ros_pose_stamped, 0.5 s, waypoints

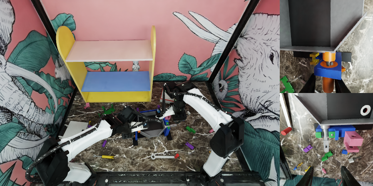R 278 -167 180, -4 -7 -100, 99 9 -4, 45. L 238 80 119, 30 -28 -91, -95 -14 -27, 31. Camera -112 36 878, 64 0 -77, -1 -100 0
right_pose: {position: {x: 0.2777, y: -0.1673, z: 0.1795}, orientation: {x: 0.673, y: 0.739, z: -0.038, w: 0.009}}
right_gripper: {position: 0.0447}
left_pose: {position: {x: 0.2379, y: 0.0802, z: 0.1194}, orientation: {x: 0.726, y: -0.655, z: 0.212, w: 0.004}}
left_gripper: {position: 0.0311}

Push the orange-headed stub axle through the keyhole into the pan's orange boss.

right_pose: {position: {x: 0.2989, y: -0.2229, z: 0.1658}, orientation: {x: 0.825, y: 0.560, z: -0.074, w: 0.028}}
right_gripper: {position: 0.0458}
left_pose: {position: {x: 0.2322, y: 0.0933, z: 0.1103}, orientation: {x: 0.753, y: -0.641, z: 0.057, w: 0.137}}
left_gripper: {position: 0.0314}
